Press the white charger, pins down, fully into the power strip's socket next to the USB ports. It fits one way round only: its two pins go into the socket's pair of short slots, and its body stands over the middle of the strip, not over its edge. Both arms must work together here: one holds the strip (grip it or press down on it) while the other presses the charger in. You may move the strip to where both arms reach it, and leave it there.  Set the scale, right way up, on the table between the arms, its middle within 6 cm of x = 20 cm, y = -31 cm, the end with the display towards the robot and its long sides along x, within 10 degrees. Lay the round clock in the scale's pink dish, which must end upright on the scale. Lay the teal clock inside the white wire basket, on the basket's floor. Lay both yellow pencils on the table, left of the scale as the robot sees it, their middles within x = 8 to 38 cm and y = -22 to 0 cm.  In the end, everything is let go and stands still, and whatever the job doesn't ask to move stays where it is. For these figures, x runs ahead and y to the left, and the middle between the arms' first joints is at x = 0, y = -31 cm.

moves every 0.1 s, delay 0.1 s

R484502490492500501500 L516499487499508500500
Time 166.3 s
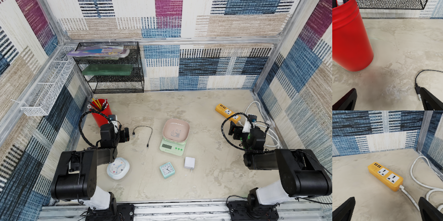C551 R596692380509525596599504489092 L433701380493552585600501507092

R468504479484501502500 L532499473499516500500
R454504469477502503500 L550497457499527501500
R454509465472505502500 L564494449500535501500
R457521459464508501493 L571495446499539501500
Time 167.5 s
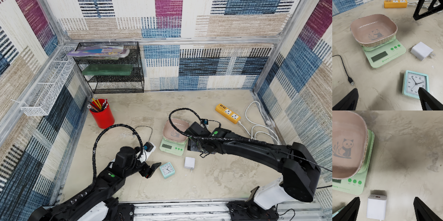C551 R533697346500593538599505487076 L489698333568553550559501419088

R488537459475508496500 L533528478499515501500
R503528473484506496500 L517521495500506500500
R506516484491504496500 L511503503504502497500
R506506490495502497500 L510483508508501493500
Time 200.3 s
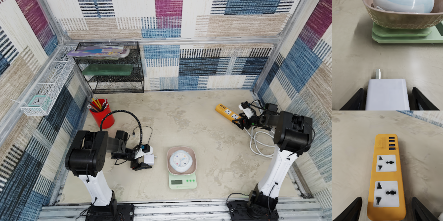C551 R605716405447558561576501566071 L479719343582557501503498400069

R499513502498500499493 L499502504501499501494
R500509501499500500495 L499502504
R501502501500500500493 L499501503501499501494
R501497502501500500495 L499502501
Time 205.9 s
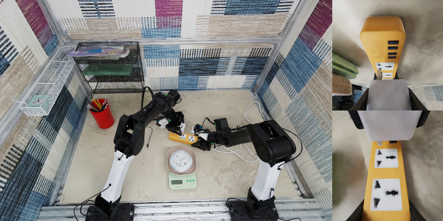C551 R536720368424560524532503595050 L520703375549585483531501595050

R501501498 L504499498
R501501499 L502501498
R501501499
hold
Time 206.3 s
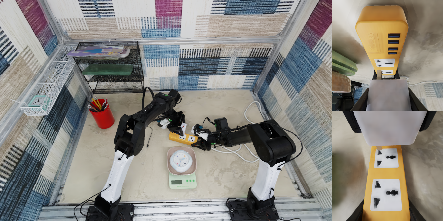C551 R536720368424560524532503595050 L522703374551584482531501595050

R500501498
R500501499
R501501499 L501505498498500498490
L503508496495500496490
L503507497495500496490
L502504499497500497490
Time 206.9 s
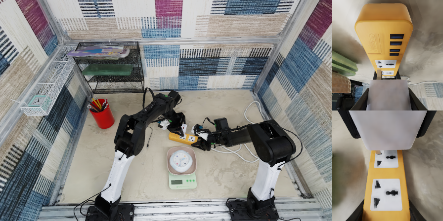C551 R536720368424560524532503595050 L522704373552583480532503595050

hold
L499497502
L498497501
L498498501
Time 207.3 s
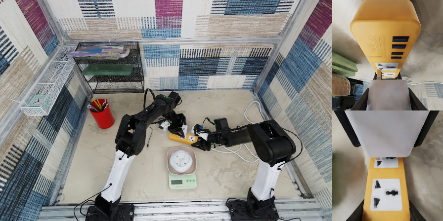C551 R536720368424560524532503595050 L523705373554581478532504595050

L499498501
L499497501
L499497501
L499497501
L499497501
L499497501
L499497501
L499497502
L498496502
L499496502
L499496502
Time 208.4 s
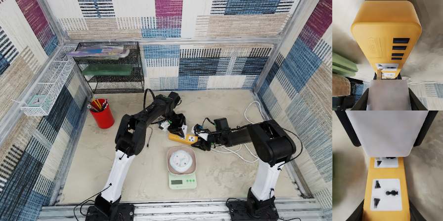C551 R536720368424561524532503595050 L523705373554581478532505595050

L500496501
L501496501
L501496501
L501496501
L501496501
L501497501
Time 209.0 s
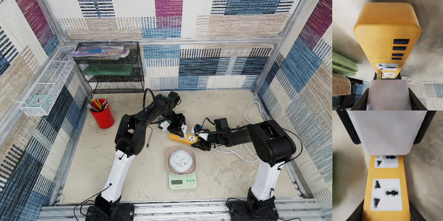C551 R536720368424561524532503595050 L522705373554581478532505595050

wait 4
L501501500
L501502499500501500490
L501505499
L501509499
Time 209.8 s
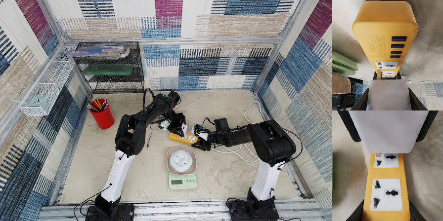C551 R536720368424561524532503595050 L523704373554581478532505595050

L501512500
L501515499
L501518498
L500521497
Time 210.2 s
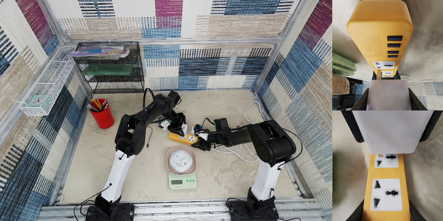C551 R536720368424561524532503595050 L523705374555581479532503595050

L500522497
L500523497
L500524497
L500525497
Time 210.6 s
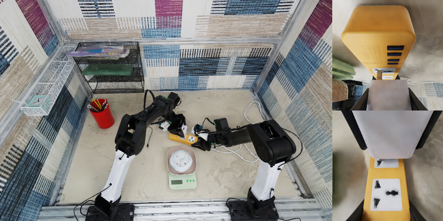C551 R536720368424561524532503595050 L523707374555581479532503595050

L500523497
L499522497
L500521499
L500520499
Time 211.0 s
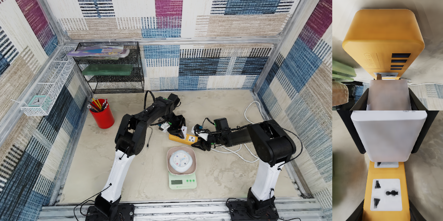C551 R536720368424561524532503595050 L523709373555581478532504595050

L500519499
L500519499
L499518499
L498517499
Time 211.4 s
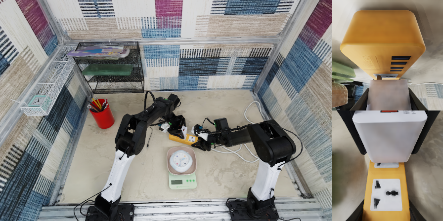C551 R536720368424561524532503595050 L523709373556580478532504595050

L498516500500500503490
L498513501500500503490
L498512500500500503490
L498512500500500503490
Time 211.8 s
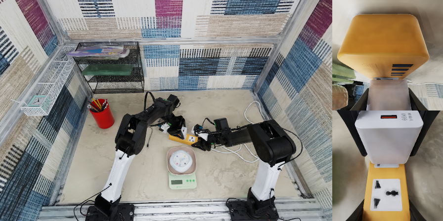C551 R536720368425561524532503595050 L523710373556579477533504594050

L499511500500500503490
L498511500500500503490
L498511500500500503490
L498512500500499503490
L498511500500500503490
L498512500500500503490
L498512500500500503490
L498512500500500503490
R499500499500500500514 L498506500500500503514
L498501500500500503500
R500500500500500500512 L498500500500499503510
R500498501 L498490499
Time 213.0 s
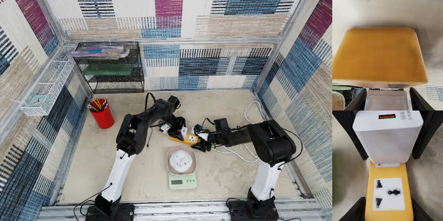C551 R536721368425562523533504594062 L523714374555581477533504594062

R500498501502499500513 L499483499501500501510
R499498501502499500513 L499483498500500501510
R510491498502500500507 L499465498500500500506
R521483495 L500447498
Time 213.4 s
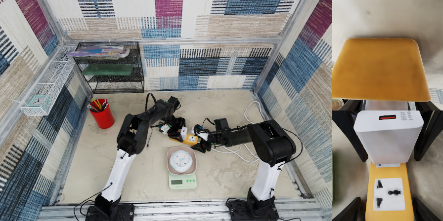C551 R536721367425562523533505594075 L522714374554581477533505594072

R532473491 L496432499502500500500
R535467489 L490426496504501500500
R535464483501496502500 L465430494511503503495
R535465477499494502500 L444429494520505504495
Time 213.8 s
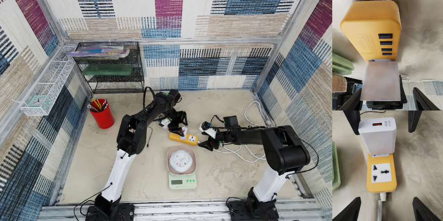C551 R547712367427562528537501593075 L523702376554582479533502594071

R532467476498493502500 L426426497528507505491
R528466479499493503500 L418426503533508506494
R514476483499493503500 L419432506534510510492
R503486486499493504500 L421440506533512514494
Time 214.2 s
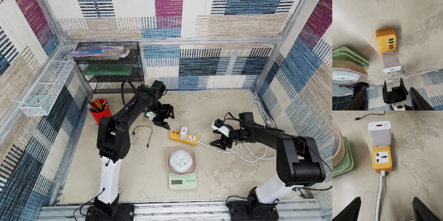C551 R560703363428563528538502593075 L502684376549587497537482591061

R495493490499494504500 L422448505529513518491
R494493495501495504500 L420452504526512522494
R494492498502496504500 L418457506525512524492
R495492500503497504500 L419456509525512526494
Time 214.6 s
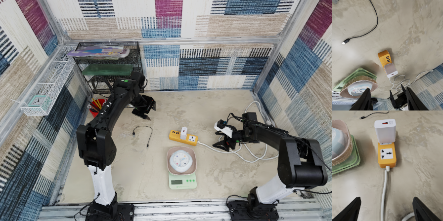C551 R561702360427564524535505593075 L478672380537592516549466580050

R496492501502497503500 L419457514526512527491
R497494502502498502500 L420458519526512528494
R498496502 L420465525526512530491
L421469532526512531493
